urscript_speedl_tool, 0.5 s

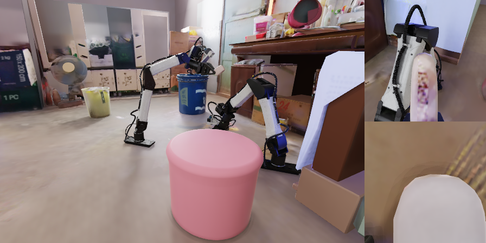R 236 497 1145, -32 92 23, 62 2 78, 93. L 185 69 1074, 73 27 -63, -65 -1 -76, 18. Camera 512, 0 32 95, 100 0 0

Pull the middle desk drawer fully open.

speedl(in_tool([0.020, 0.056, -0.195, -0.22, -0.02, -0.06]), a=5) # right
rq_move(58) # right
speedl(in_tool([0.000, 0.000, 0.000, 0.00, 0.00, 0.00]), a=5) # left
rq_move(255) # left
